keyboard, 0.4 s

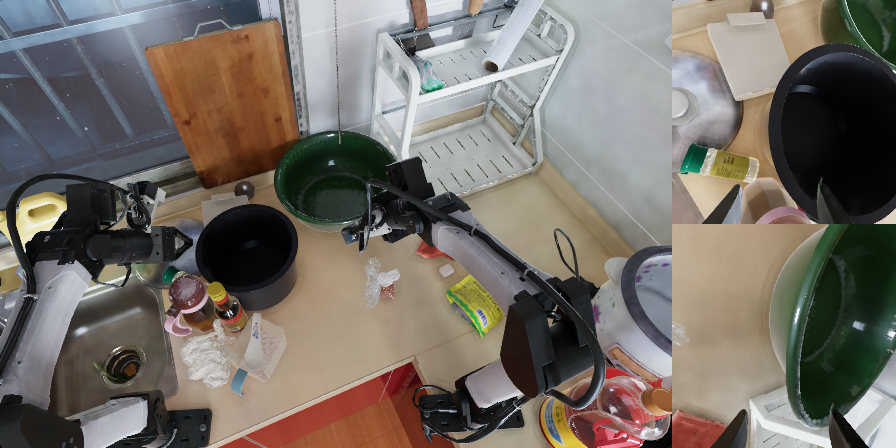R 82 713 497, -32 78 54, -38 -63 68, 50. L -322 667 401, 36 78 52, 93 -33 -16, 45. Camera 875, -1 83 55, 100 1 0

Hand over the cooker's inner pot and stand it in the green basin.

R> a2 f9 w9 L> d4 f10 w6
